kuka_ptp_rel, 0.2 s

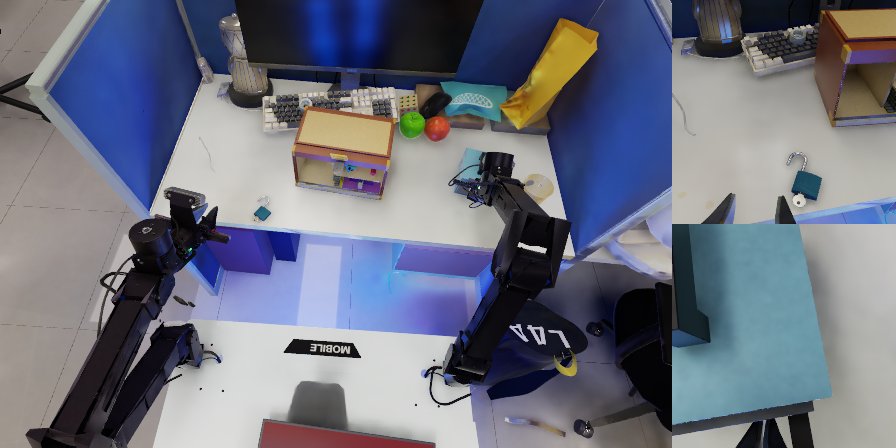R joints -10 111 74 -17 5 11, 478 -412 53, 53 -22 -82, -39 -92 -1, 0. L joints -1 37 26 -7 11 4, 289 275 200, 92 -21 -33, -21 -98 2, 22. Camera -118 -21 908, 48 1 -88, 6 -100 2

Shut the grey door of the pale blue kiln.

R: PTP_REL {A1 0.18, A2 -3.02, A3 -0.26, A4 -2.85, A5 -0.10, A6 0.01}
